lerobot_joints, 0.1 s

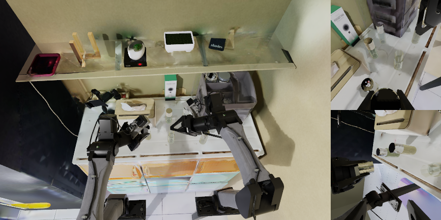R joints 10 78 74 -59 -52 16, 270 -34 211, 14 83 -54, 18 -56 -81, 57. L joints -2 59 56 -43 42 41, 270 101 196, 49 -68 -55, -84 -53 -10, 32. Camera -86 33 903, 55 -3 -84, -5 -100 0
{"right_j1.pos": 9.7, "right_j2.pos": 78.2, "right_j3.pos": 74.4, "right_j4.pos": -58.7, "right_j5.pos": -52.1, "right_j6.pos": 16.5, "right_grip.pos": 62, "left_j1.pos": -2.2, "left_j2.pos": 59.1, "left_j3.pos": 56.2, "left_j4.pos": -42.6, "left_j5.pos": 41.8, "left_j6.pos": 41.4, "left_grip.pos": 35}

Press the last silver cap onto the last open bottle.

{"right_j1.pos": 5.9, "right_j2.pos": 75.3, "right_j3.pos": 75.5, "right_j4.pos": -70.5, "right_j5.pos": -43.9, "right_j6.pos": 12.8, "right_grip.pos": 63, "left_j1.pos": -1.3, "left_j2.pos": 58.9, "left_j3.pos": 59.5, "left_j4.pos": -48.6, "left_j5.pos": 43.2, "left_j6.pos": 42.8, "left_grip.pos": 0}
